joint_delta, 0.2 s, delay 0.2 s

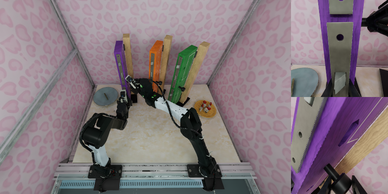R joints 43 132 117 8 8 -30, 518 151 281, 81 58 -12, 55 -66 51, 31. L joints -19 104 40 67 -22 0, 471 205 194, 100 4 4, 4 -100 1, 20. Camera -111 59 883, 63 0 -78, -1 -100 0

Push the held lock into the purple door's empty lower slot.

R500500499501500500469 L499529488507507494516
